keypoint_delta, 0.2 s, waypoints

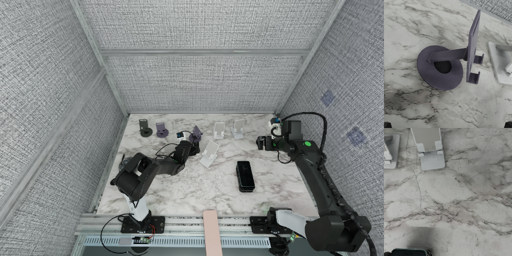R 370 651 450, -2 76 65, 100 0 3, 98. L -16 797 530, 27 47 84, 90 -44 -4, 89. Camera 876, -1 77 64, 100 1 0

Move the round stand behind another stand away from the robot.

R500500500496500499505500499 L516496495503456510510487512
